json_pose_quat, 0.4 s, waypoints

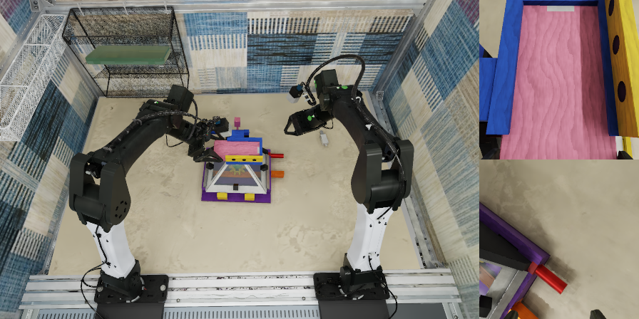R 459 -176 141, 23 48 -85, 49 -81 -32, 45. L 369 58 169, -2 -71 -71, -100 4 -2, 69. Camera -102 -11 898, 51 1 -86, -1 -100 -2
{"right": {"position": [0.459, -0.176, 0.141], "rotation": [0.214, -0.936, -0.222, -0.173], "gripper": 0.045}, "left": {"position": [0.369, 0.058, 0.169], "rotation": [0.271, 0.638, -0.668, 0.271], "gripper": 0.069}}

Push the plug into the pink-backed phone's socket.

{"right": {"position": [0.469, -0.283, 0.095], "rotation": [0.064, -0.948, -0.110, -0.293], "gripper": 0.046}, "left": {"position": [0.370, 0.056, 0.168], "rotation": [0.273, 0.633, -0.671, 0.275], "gripper": 0.028}}
